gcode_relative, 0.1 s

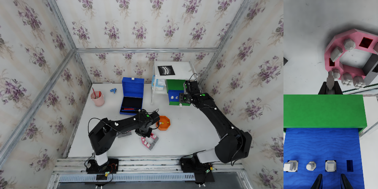R 389 -252 225, 64 -5 -77, -7 -100 1, 26. L 174 39 69, -2 1 -100, -39 -92 -1, 10. Camera -119 65 882, 63 -2 -77, -1 -100 1

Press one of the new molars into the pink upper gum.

T1 G91 G1 X2.7 Y-0.4 Z-4.0 A0.0 B0.0 C0.0 S24.9
T2 G91 G1 X-1.0 Y-0.4 Z-3.6 A0.0 B0.1 C-0.1 S4.7
